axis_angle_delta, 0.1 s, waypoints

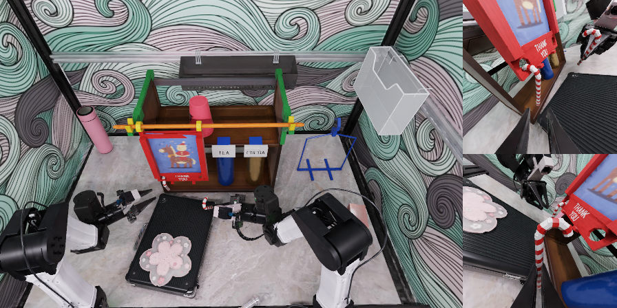R 302 0 119, 30 93 -23, 81 -12 57, 8. L 340 214 134, 57 -81 -11, -77 -49 -41, 26. Camera -127 -54 880, 65 0 -76, -1 -100 -1

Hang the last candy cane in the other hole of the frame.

right position: 1.2 2.1 2.0; rotation: 0.81 -0.58 0.11 6.2; gripper: 0.0
left position: 0.0 0.0 0.0; rotation: -0.35 -0.10 0.93 0.3
